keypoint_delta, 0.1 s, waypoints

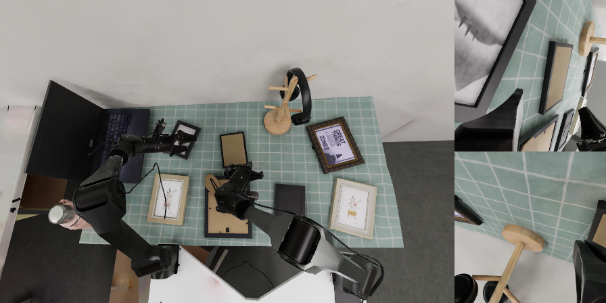R 10 818 177, 36 69 62, -92 37 13, 0. L -227 795 263, 79 59 20, 57 -81 13, 97. Camera 893, -9 96 27, 100 9 0

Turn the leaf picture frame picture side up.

R490505498500505496499503498 L522502518505507473487507508
